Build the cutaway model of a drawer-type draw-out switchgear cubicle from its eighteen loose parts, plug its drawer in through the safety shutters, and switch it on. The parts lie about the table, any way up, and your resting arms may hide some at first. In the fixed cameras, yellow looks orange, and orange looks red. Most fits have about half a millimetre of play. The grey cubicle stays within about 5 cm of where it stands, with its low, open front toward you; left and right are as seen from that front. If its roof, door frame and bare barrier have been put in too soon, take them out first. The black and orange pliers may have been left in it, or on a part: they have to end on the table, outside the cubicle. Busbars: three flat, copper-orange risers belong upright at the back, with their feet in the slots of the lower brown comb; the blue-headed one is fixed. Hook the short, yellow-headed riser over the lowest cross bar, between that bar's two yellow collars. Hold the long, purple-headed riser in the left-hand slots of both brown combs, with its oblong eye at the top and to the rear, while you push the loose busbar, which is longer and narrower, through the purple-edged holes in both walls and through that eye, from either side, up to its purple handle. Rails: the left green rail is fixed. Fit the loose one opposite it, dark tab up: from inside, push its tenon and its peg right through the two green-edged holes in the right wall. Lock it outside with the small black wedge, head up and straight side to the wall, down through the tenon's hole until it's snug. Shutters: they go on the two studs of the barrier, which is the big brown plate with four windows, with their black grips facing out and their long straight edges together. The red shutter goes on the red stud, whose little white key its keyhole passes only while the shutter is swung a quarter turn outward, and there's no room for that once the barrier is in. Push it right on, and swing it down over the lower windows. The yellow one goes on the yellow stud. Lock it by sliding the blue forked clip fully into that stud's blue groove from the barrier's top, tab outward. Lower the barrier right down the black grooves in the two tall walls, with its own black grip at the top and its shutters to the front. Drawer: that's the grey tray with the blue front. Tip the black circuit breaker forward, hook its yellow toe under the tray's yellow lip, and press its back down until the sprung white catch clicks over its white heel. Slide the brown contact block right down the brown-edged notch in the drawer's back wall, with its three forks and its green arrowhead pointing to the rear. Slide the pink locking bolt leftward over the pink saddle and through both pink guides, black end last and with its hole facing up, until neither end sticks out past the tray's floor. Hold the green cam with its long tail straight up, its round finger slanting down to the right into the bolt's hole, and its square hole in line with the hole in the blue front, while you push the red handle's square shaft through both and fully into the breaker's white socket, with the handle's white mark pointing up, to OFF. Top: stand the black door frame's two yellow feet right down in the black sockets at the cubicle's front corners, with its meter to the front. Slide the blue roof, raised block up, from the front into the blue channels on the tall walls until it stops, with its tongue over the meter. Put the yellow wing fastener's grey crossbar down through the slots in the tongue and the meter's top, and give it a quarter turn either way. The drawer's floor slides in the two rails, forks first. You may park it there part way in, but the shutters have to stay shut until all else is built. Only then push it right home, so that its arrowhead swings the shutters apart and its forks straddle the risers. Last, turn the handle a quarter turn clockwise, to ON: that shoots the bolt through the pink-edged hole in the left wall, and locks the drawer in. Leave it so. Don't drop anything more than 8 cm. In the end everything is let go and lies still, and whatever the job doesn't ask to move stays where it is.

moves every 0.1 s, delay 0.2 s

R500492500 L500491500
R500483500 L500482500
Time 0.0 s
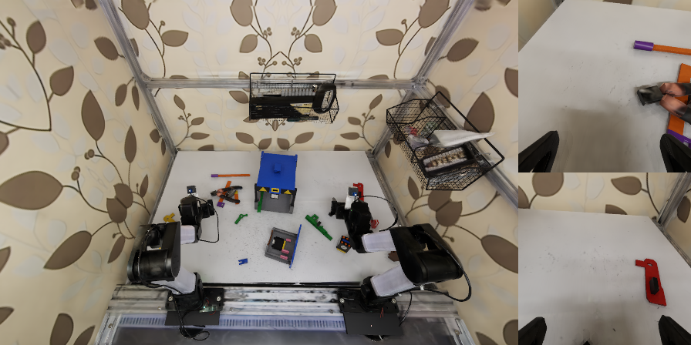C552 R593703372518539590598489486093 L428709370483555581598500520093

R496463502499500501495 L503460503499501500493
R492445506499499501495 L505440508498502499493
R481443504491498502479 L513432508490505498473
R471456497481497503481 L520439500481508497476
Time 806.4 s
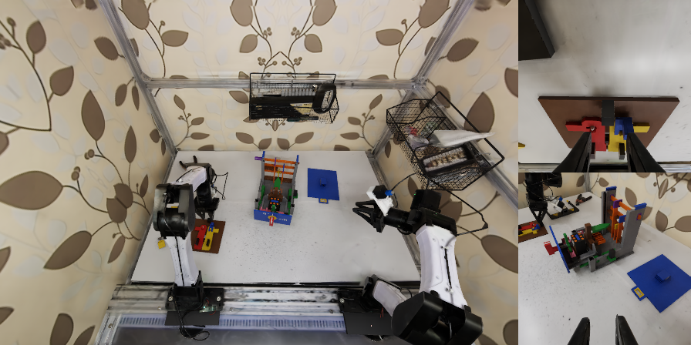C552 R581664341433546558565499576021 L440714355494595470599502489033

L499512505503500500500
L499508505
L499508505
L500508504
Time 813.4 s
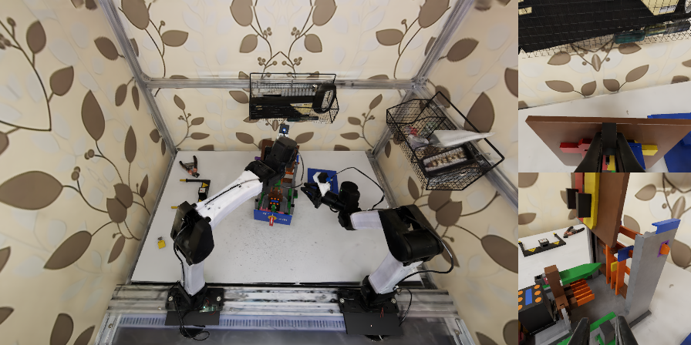C552 R545686379426519565566502575021 L516645394510538592599508486012

R502488507505502502500 L506468506510500491490
R502489507505502502500 L506470506510501490490
R502491506504501501500 L506473506510501491490
R502494505503501501500 L506478506509501492490
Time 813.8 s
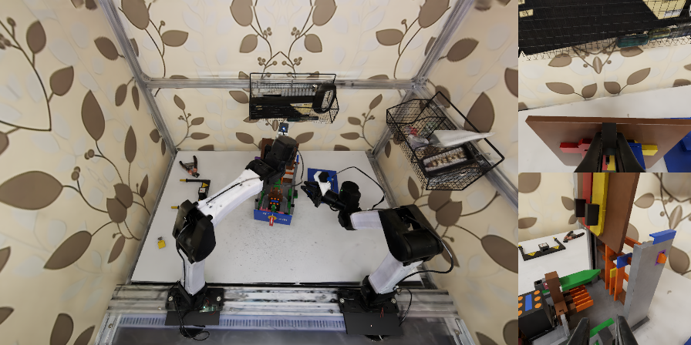C552 R545684379426516565566501575021 L516645396510537592599507487012

R502498503 L506480505508501492490
L507478505508501492490
L507476504508501492490
L506475504508501492490
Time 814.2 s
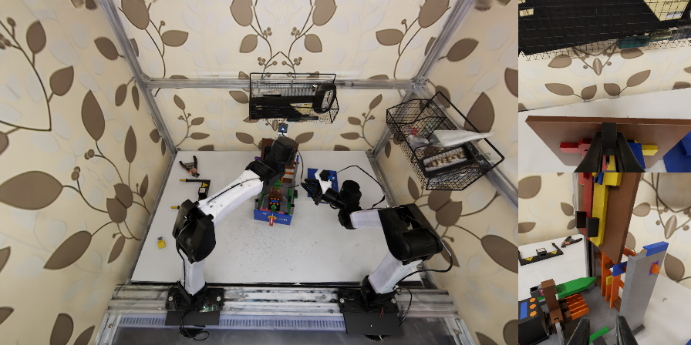C552 R545682380426513566567499574021 L516646397510536593599507487012

L506475503508501493490
L506475503508501493490
L506474503508501493490
L505476503507501493490
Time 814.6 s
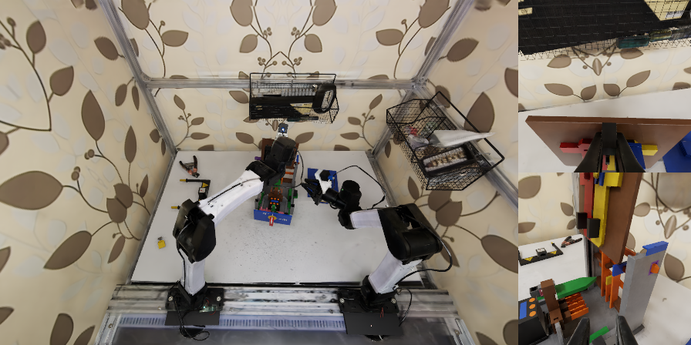C552 R545682381426513566567499574021 L516646397510535593599506487012

L505477503507501493490
L505477503507501494490
L505478502507501494490
L505478502506501494490
L503482501505501495490
L502486500504500496490
L501490499503500497490
L500493498502500498490
L499497497501500499490
L498500496500500500490
L498501493
L497501490
L496501488
L494501487
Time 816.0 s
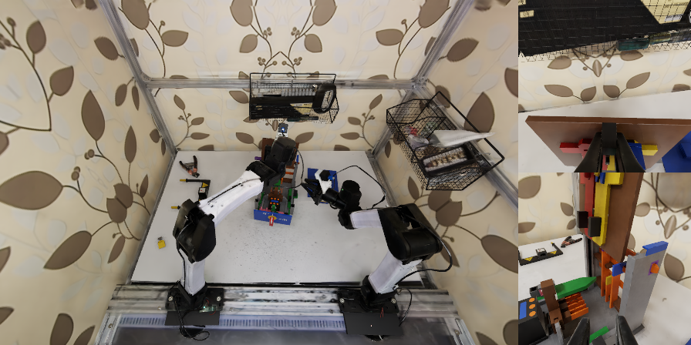C552 R545682381426513566567499574021 L516646397510534594599505488012

L493502486
L493503485
L494503486497500502490
L494504487496500503490
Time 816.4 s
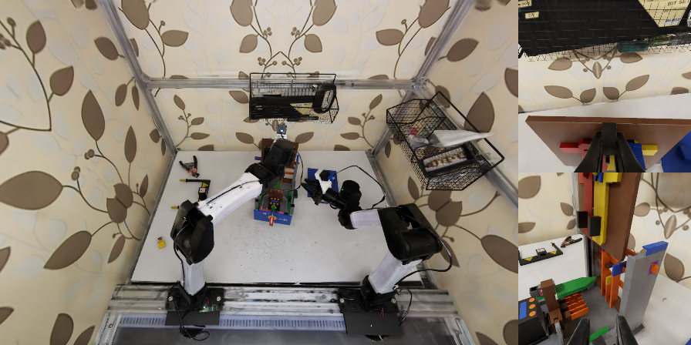C552 R545682381426513566567499574021 L516646396511531594599504488012

L494506488496500503490
L493507488495500504490
L493507488495500504490
L493508489495500504490
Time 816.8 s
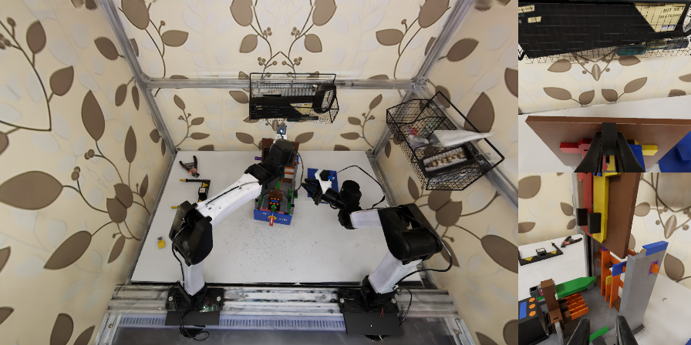C552 R545682381426513566567499574021 L516645395511530595599503487012

L493509490495500504490
L495511493495499504490
L496513496495499504490
L498512498496499504490
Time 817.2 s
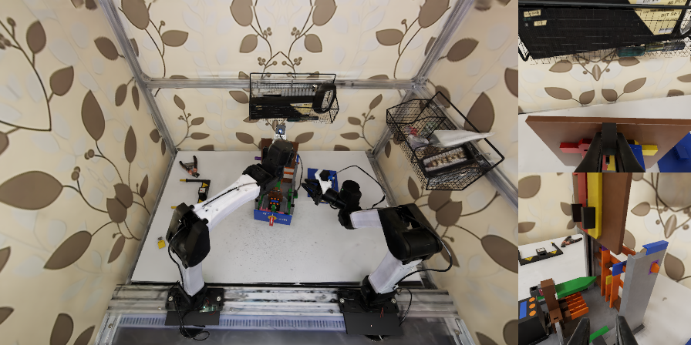C552 R545682381426513566567500574021 L515643393512531594599503487012

L498509499498499503490
L498505500
L499502501
hold
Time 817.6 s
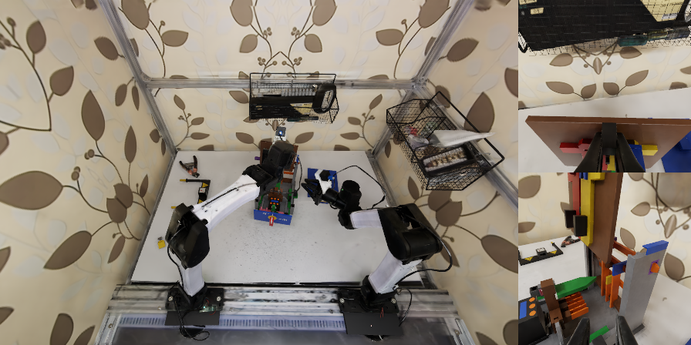C552 R545682381426513566567500574021 L514646392511535593599505487012

L499498502
L500498501
hold
hold
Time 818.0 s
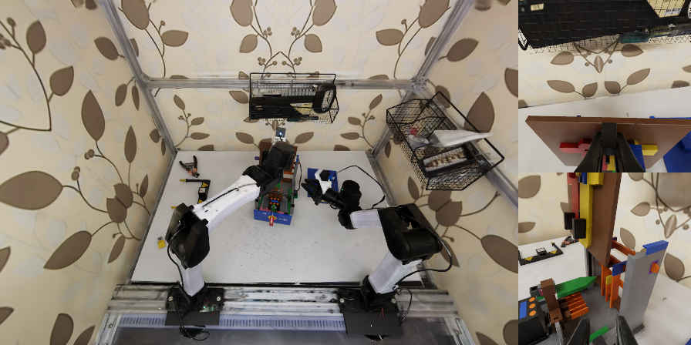C552 R545682381426513566567500574021 L514646392510535593599505488012

L501499501
L501499501
L501499501
L501499501
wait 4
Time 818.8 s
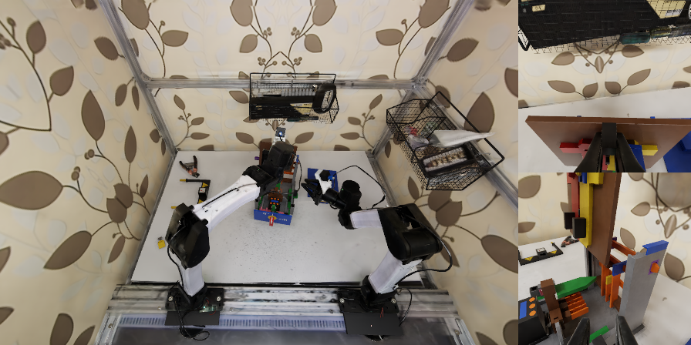C552 R545682381426513566567500574021 L514646392510534593599505488012

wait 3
L499492498
L498483495
L504469498503501497490
L510458501506501494490
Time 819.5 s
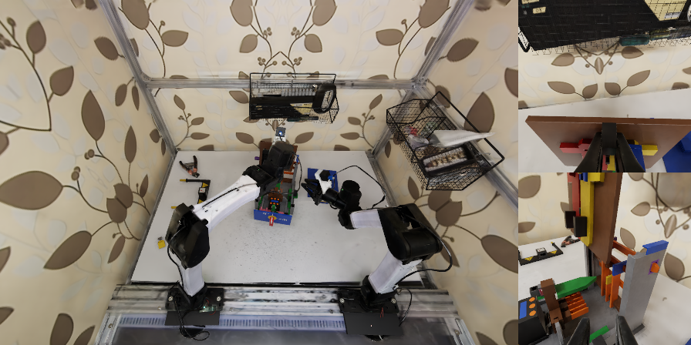C552 R545682380426513566567500574021 L514646392510534593599505488012

L508470508505501495490
L505490512
L503511516
L504518516497501503490
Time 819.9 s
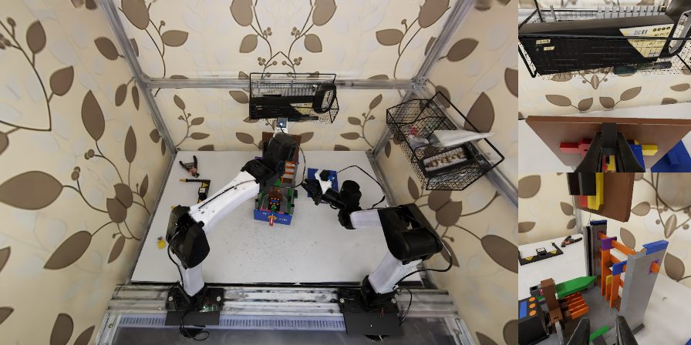C552 R545682380426513566567500574021 L516633392513526596599499487012

L502512513
L501505509
L501501506
L502503506
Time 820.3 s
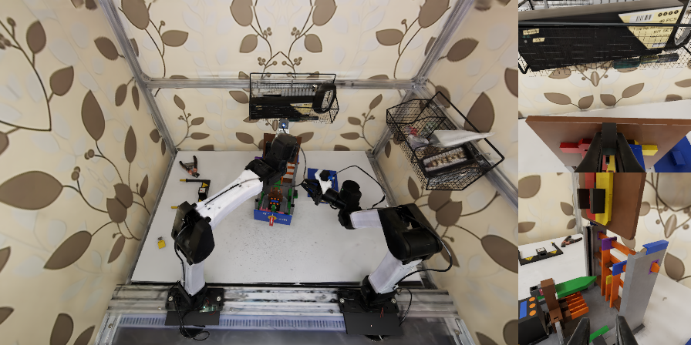C552 R545682380426513566567500574021 L517639396511529595599503487012

L502507507
L502509506
L501511506
L501513505
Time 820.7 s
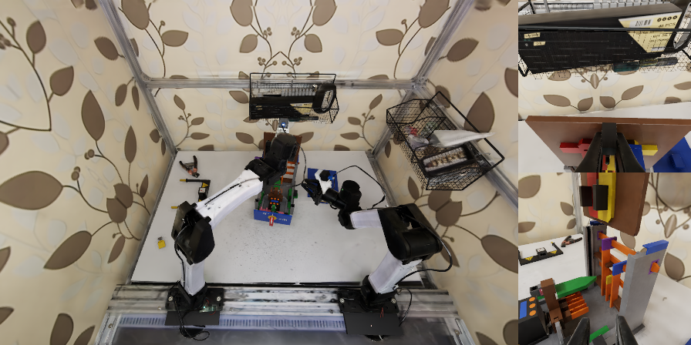C552 R545682380426513566567500574021 L517637396512527596599501487012

L501512505
L501512505
L501512504
L501511504
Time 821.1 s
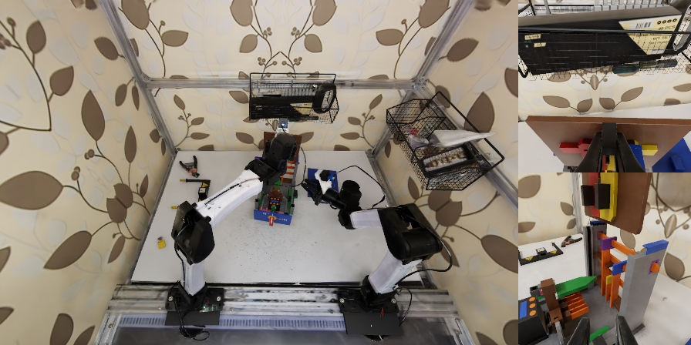C552 R545682380426513566567500574021 L517638396512527596599501487012

L501508502
L501504501
hold
hold
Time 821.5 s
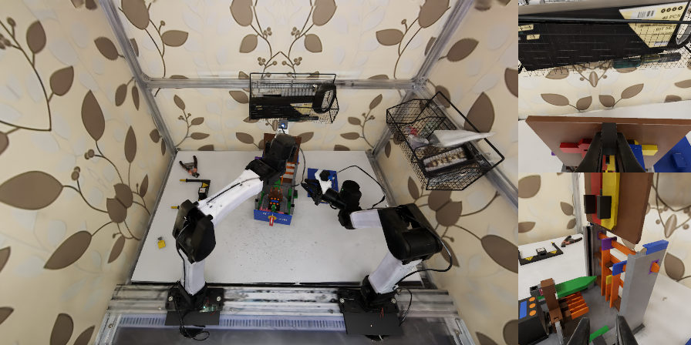C552 R545682380426513566567500574021 L518641397513529595599501486012

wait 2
L498500499500499499509
L497500499
L497501499
L497499499
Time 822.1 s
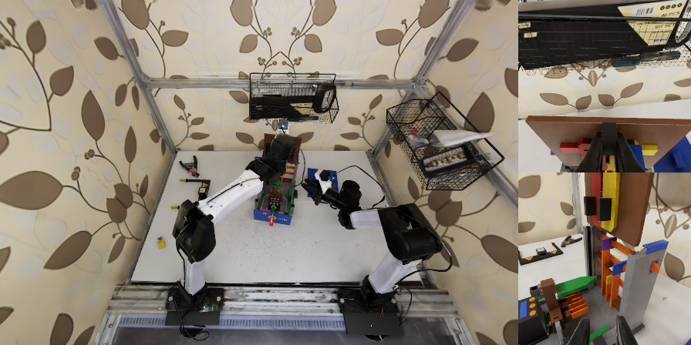C552 R545682380426513566567500574021 L518642397513530595599502486012

L498498499
L498498499
L498497499
L498497499
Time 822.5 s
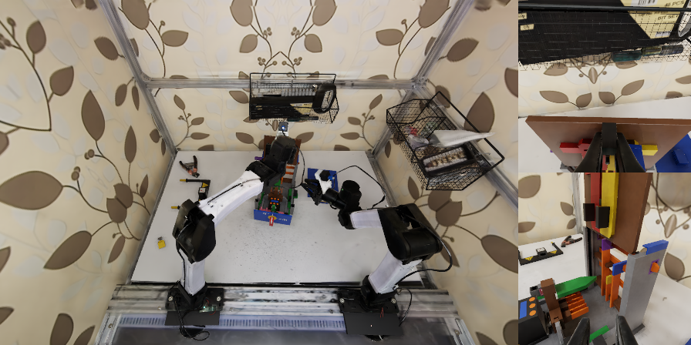C552 R545682380426513566567500574021 L518643397513530594599502486012

L497496499
L497496499
L497497499
L498497498
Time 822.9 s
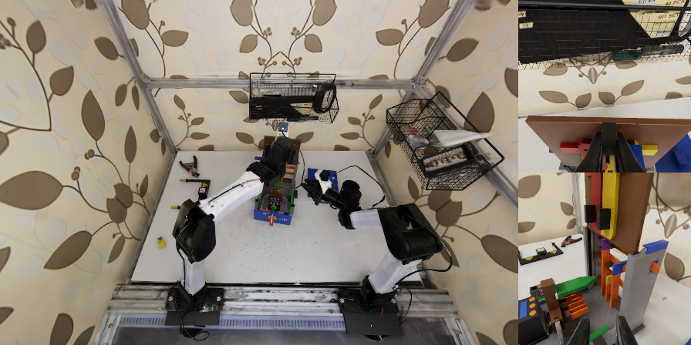C552 R545682380426513566567500574021 L518644398513530595599502486012

L498496498
L498496498
L498497498
L498497498
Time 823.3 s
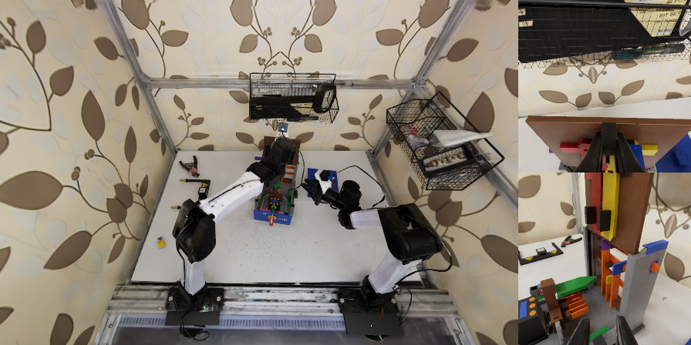C552 R545682380426513566567500574021 L517644398513529595599502486012

L498497498
L498497498
L499497498
L499497498
L499498498
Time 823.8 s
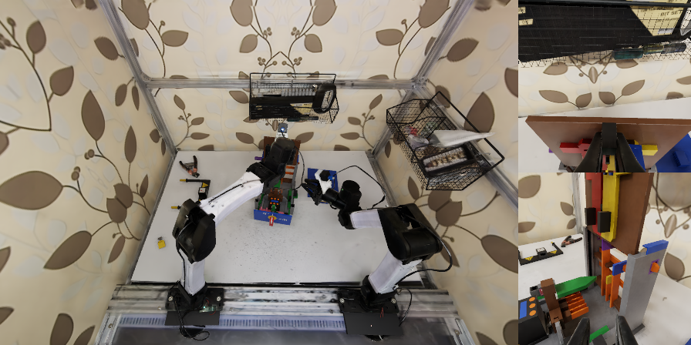C552 R545682380426513566567500574021 L517645398513529595599502486012

L499498498
L500499498
L500498498501500500500
L500498498
L500498498
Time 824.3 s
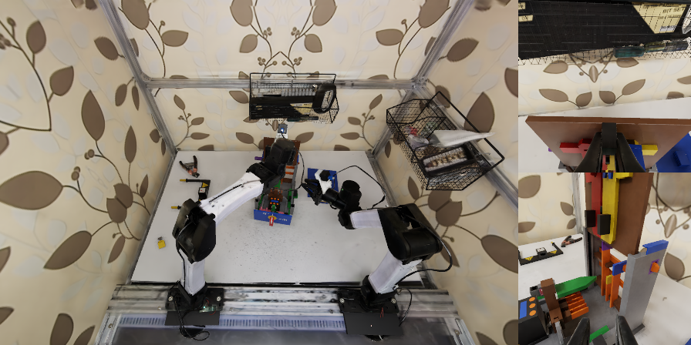C552 R545682380426513566567500574021 L517646398512530595599501487012

L499497498
L499496498
L499495499
L499493499
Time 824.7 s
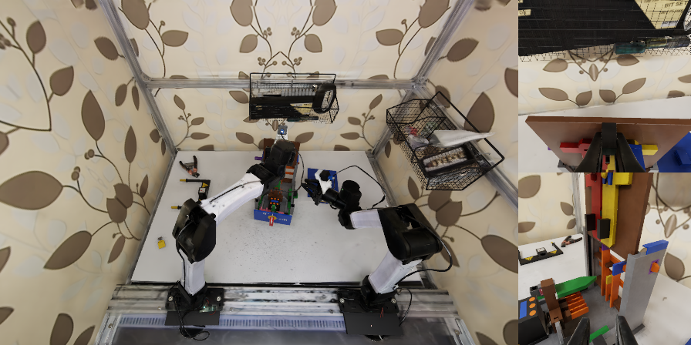C552 R545682380426513566567500574021 L517647398512530595599502487012

L499493499
L499493498
L499493499
L499493499
L499494499
L499494499
L499496500
L499498500
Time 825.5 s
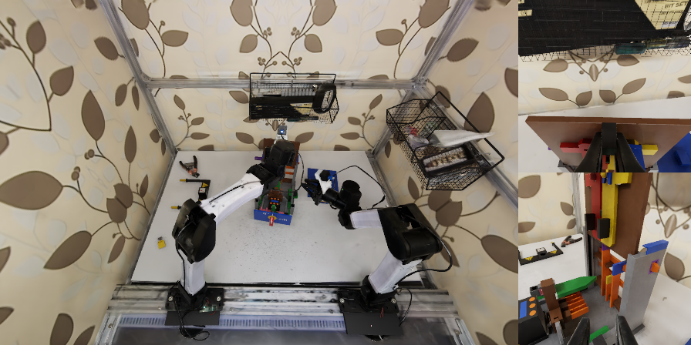C552 R545682380426513566567500574021 L517646397512529595599501487012

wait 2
L502500500499500501500
L505501500498502500500
L508502499497502500500
L510503499496503499500
L510507498495503500500
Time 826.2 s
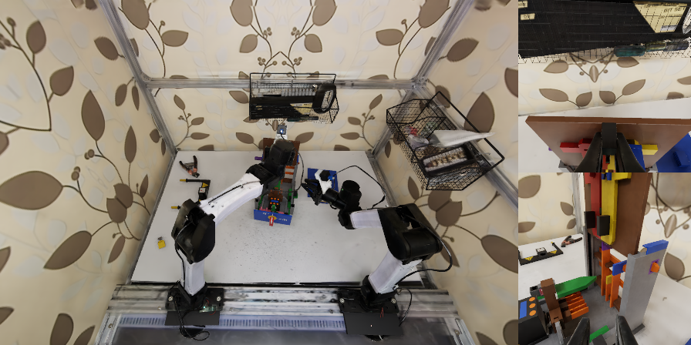C552 R545682380426513566567500574021 L517646397512529595599501487012

L509513498495503501500
L509519498494503501500
L509521499494503501500
L509524498493503502500
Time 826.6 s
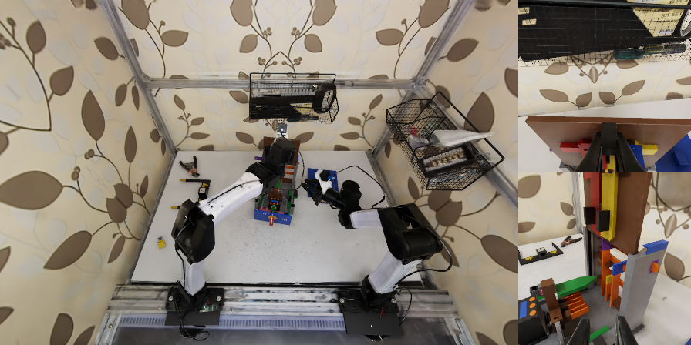C552 R545682380426513566567500574021 L517644397512529595599501487012

L508527498493503502500
L508529498492503503500
L508532497492503503500
L508535497491503504500
L508538497490503504500
L508540497490503505500
L508540497490503505500
L508541497491503504500
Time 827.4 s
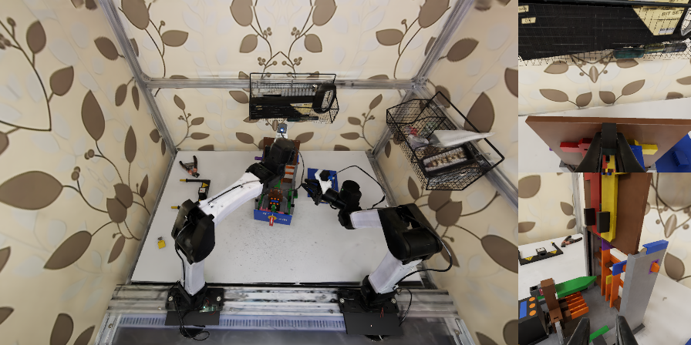C552 R545682380426513566567500574021 L517645397512529595599501487012

L509541498491504504500
L509539498492504503500
L509536498493503503500
L509536499493503503500
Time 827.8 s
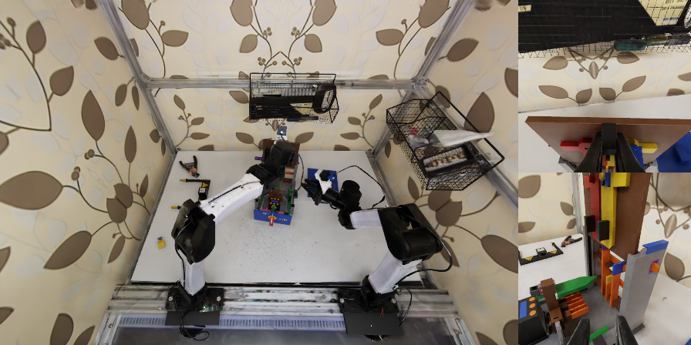C552 R545682380426513566567500574021 L517648397512531594599501487012

L508536499493503503500
L508538499493503503500
L508540499493503503500
L508541498493503504500
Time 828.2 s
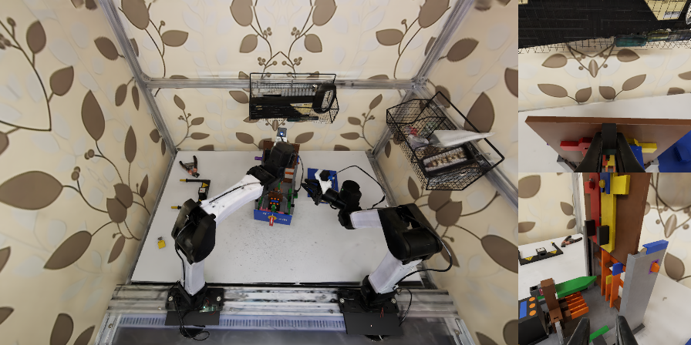C552 R545682380426513566567500574021 L517650397512531594599501487012

L508542498492504504500
L508543498492504504500
L508544497491504504500
L507545497491503504500
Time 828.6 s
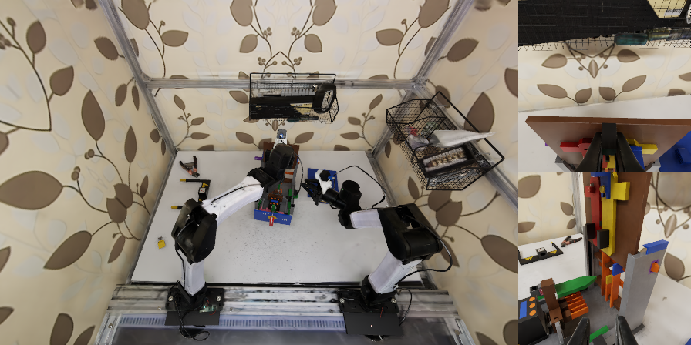C552 R545682380426513566567500574021 L517651397512529595599501487012

L507546497490503505500
L507548497490503505500
L507549497490504505500
L507551497490504505500
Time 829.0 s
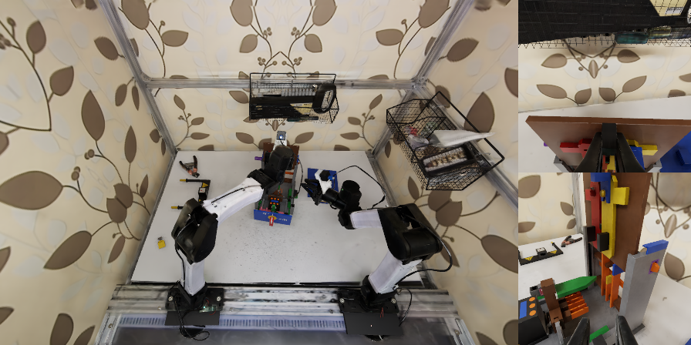C552 R545682380426513566567500574021 L517652397512528595599500487012

L507552497489504505500
L507553496488503505500
L506555496488503506500
L506557496488503506500
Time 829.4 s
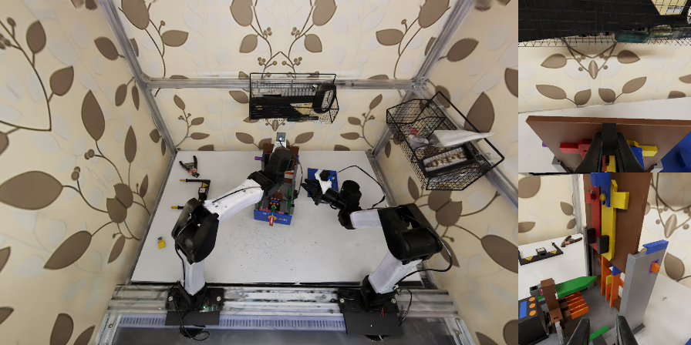C552 R545682380426513566567500574021 L517653397512526596599500487012

L506559496488504506500
L506560496487504506500
L506562496486504507500
L506564496486504507500
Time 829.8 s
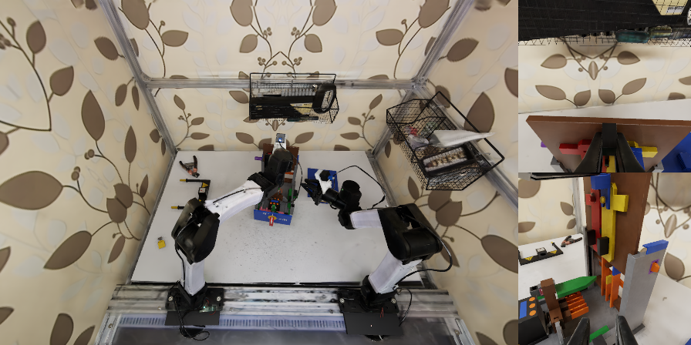C552 R545682380426513566567500574021 L517654397513524596599499487012

L506567496485504508500
L506567496485504508500
L506570496485504508500
L506572495484504509500
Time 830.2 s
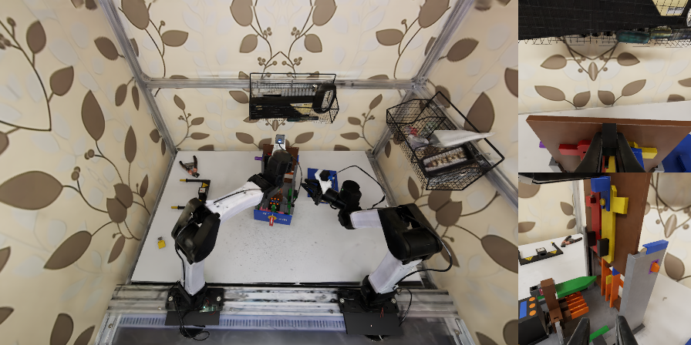C552 R545682380426513566567500574021 L517654397513523596599498487012

L506572495484504509500
L506572495483504509500
L506571495483504510500
L506572495482504510500
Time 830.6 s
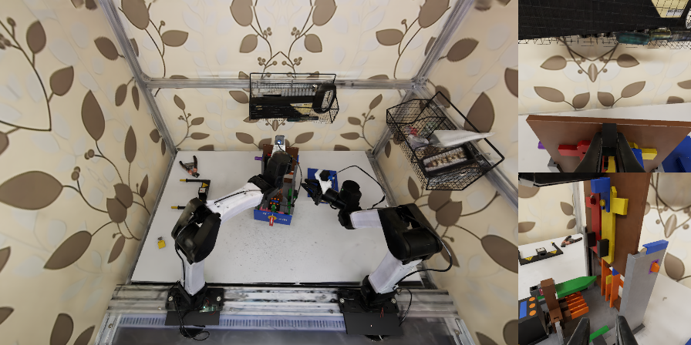C552 R545682380426513566567500574021 L517655397513521597599497487012

L506571495482504510500
L506572495482504510500
L506572495483504510500
L500500500500500500500
hold
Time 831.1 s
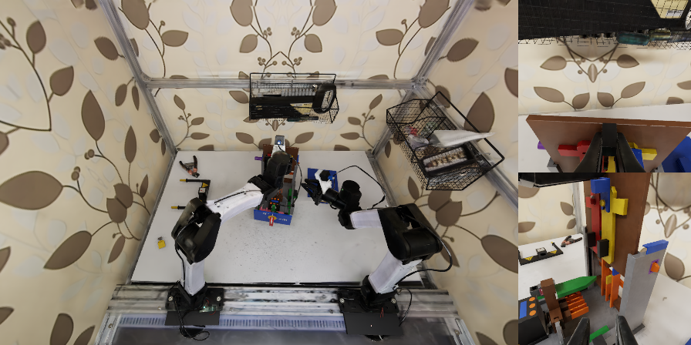C552 R545682380426513566567500574021 L517655397513521597599496487012

L500503500
L501503500
L501501501500501500500
L500499502
hold
L502499501
L503499500
L503499500
L503499500
L503499500
L502499500
hold
L502499500
L502499500
L502499500
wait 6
L501500500500500499490
hold
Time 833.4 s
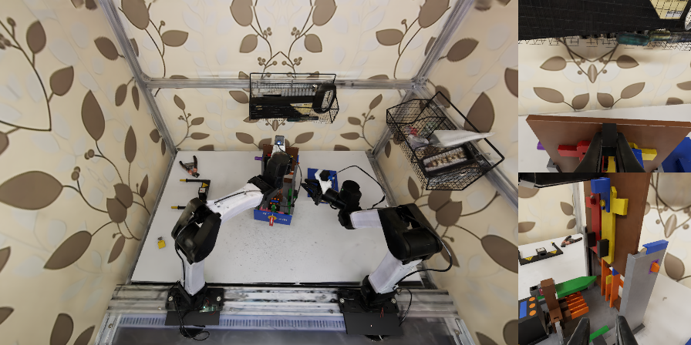C552 R545682380426513566567500574021 L517655397513520597599497487012

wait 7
L503499500500500501490
L506498500499500503490
L505498500499500503490
L504497500
